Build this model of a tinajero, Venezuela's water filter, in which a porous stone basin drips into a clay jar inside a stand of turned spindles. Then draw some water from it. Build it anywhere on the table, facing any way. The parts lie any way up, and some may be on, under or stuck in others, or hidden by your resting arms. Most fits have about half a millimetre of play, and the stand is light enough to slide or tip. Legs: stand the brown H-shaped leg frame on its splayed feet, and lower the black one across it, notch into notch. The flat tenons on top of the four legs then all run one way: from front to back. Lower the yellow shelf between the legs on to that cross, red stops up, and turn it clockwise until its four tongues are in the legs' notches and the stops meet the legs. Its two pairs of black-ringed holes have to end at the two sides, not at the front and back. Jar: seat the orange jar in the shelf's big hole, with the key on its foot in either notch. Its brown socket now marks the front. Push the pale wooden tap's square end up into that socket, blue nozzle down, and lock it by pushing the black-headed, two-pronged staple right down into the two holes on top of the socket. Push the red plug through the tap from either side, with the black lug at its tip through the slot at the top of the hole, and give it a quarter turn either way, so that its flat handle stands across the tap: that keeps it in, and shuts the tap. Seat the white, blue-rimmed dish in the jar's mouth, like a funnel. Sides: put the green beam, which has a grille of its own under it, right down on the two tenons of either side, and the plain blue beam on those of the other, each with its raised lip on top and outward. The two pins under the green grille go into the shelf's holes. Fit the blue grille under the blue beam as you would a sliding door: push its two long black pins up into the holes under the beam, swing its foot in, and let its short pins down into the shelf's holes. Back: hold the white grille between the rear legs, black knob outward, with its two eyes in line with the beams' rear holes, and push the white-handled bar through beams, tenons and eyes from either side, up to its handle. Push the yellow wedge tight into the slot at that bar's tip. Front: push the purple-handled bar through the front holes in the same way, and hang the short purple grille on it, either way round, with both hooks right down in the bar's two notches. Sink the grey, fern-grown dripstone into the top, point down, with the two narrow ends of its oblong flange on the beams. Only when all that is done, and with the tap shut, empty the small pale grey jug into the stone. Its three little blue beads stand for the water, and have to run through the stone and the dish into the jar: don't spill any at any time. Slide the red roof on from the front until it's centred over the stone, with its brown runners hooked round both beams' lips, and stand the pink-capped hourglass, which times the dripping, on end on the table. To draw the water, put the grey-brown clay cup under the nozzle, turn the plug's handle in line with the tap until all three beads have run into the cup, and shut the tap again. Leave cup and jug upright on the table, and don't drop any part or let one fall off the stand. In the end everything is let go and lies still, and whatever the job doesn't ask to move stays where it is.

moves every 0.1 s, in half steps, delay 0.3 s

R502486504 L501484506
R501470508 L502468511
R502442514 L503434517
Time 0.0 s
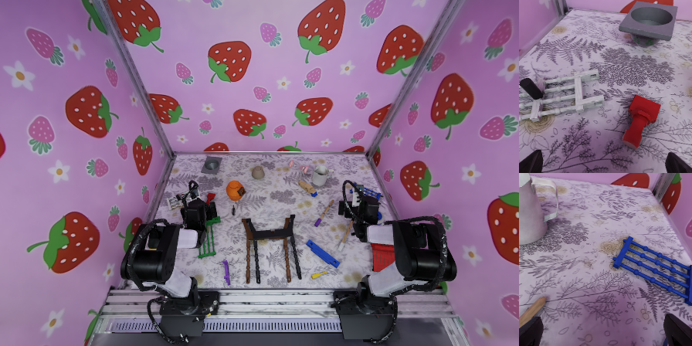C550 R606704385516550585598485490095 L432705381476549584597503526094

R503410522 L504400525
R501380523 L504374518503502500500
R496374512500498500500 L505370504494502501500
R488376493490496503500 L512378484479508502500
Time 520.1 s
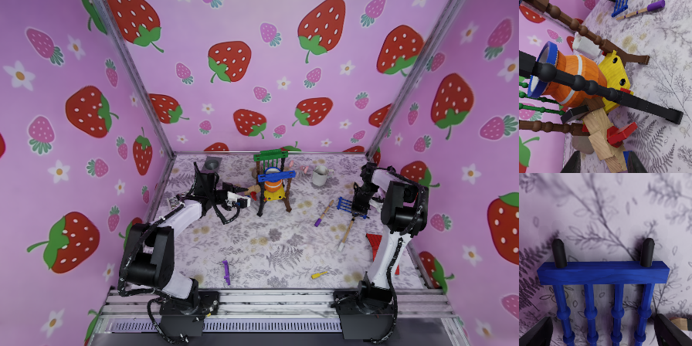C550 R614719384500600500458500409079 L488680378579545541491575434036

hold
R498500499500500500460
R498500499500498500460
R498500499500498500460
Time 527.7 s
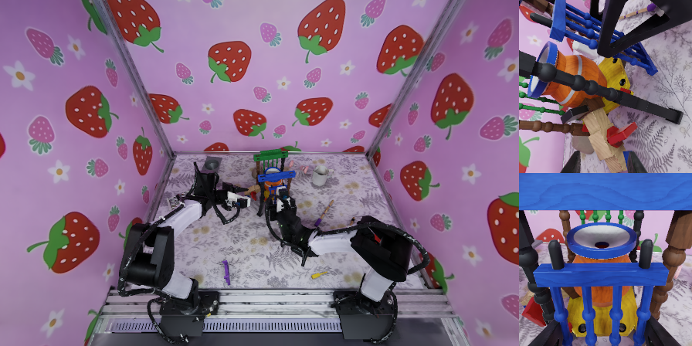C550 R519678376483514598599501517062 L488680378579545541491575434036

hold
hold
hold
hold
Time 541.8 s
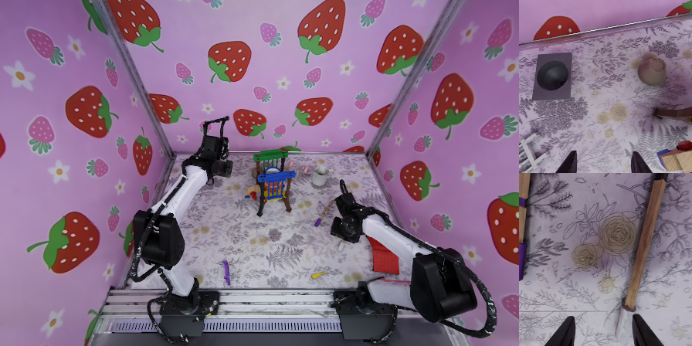C550 R584708345504599517589504455045 L461668403504576565599505488041

R505498456473518513500 L423534513498436496500
R501496468480512507500 L421536509500436497500
R499494477486506505500 L421536506503436500500
R499492482490504503500 L419536502504436501500
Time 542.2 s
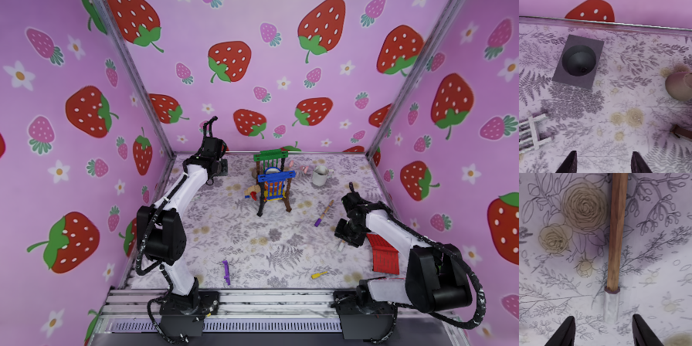C550 R586710339498600504583504445045 L453673405489578562599501515041

R499490484492502501500 L417544498503436502500
R501490486492502501500 L413554493503436502500
R501490486492502501500 L411560489502436504500
R501490488493502500500 L410560484504436505500
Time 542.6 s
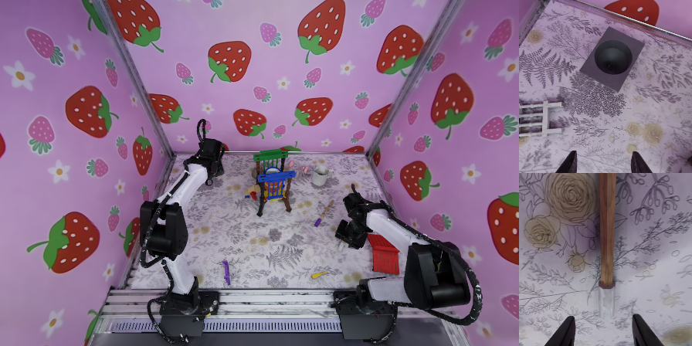C550 R586710338496600501582504443045 L444677406475578557591498542041

R502494491 L409558482507436508500
R500496493 L406560476507438510500
R501500496 L407560471507440510500
L427544478506454512500
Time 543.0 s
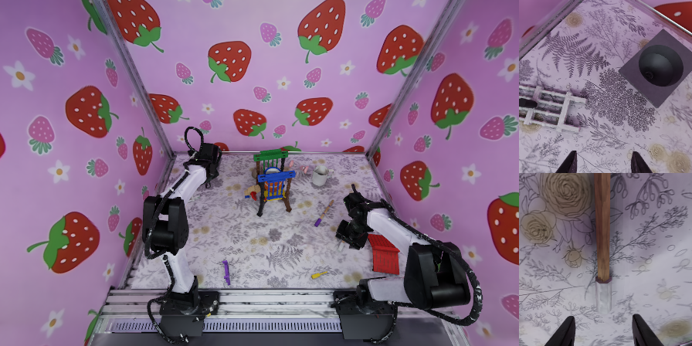C550 R586709337496600498582502443045 L433686404461579548575497566041

L429542475506456512500
L430542473506456512500
L433544470503460512500
L434544469502464514500
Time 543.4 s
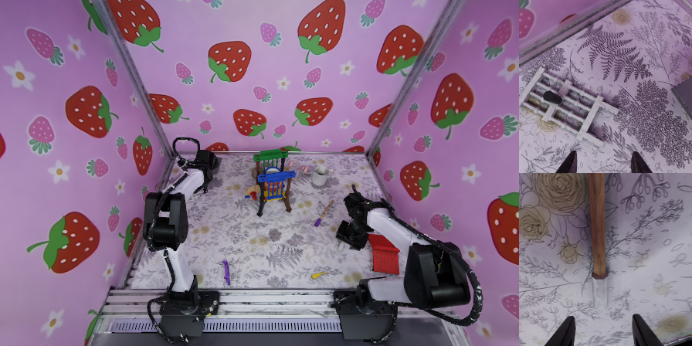C550 R586709336496600497582502442045 L424694400450577539558496581041

L444538468502468514500
L450530473501472513500
L453526476501476513500
L461520479499482512500
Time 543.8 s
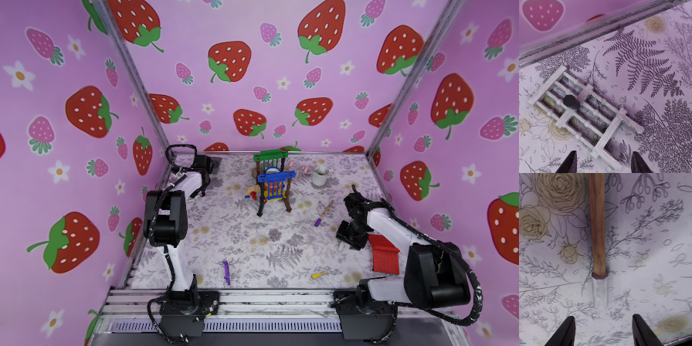C550 R586709336496600497582502442045 L417700397443576532545496589041

L464520478498484513500
L467518481496486512500
L467520481496486512500
L464520478494488511500
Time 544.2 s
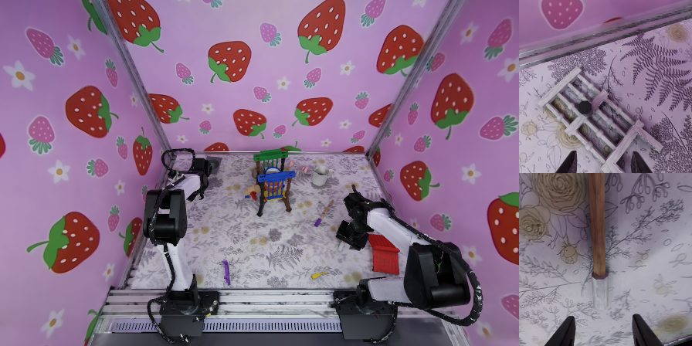C550 R586709336496600497582502442045 L413702395440574529538494592041

L465520477494488511500
L468518479494488511500
L473516483494490511500
L477512483493492512500
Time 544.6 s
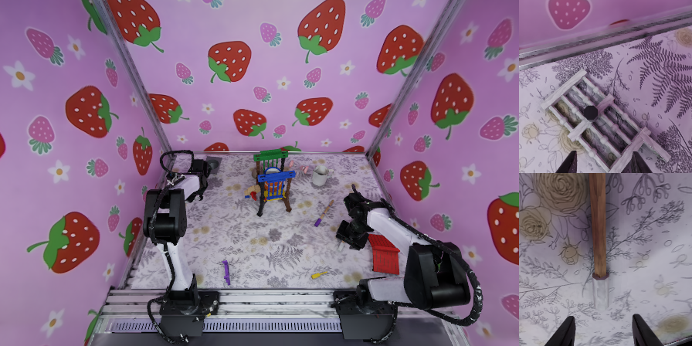C550 R586709336496600497582502442045 L411704394439574527534494594041

L479510485493494512500
L480510483492494511500
L480510483493494510500
L482510484494494508500
